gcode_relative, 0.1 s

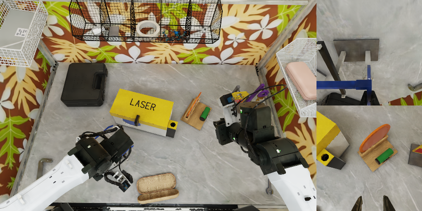R 309 -218 233, 60 22 -77, 34 -94 0, 28. L 190 181 138, 16 18 -97, -73 69 1, 5. Camera 66 -2 834, 46 -1 -89, 1 -100 1

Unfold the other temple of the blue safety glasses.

T1 G91 G1 X0.0 Y0.0 Z0.0 A0.0 B0.0 C0.0 S28.1
T2 G91 G1 X0.1 Y-0.1 Z0.3 A0.0 B0.0 C0.0 S0.0
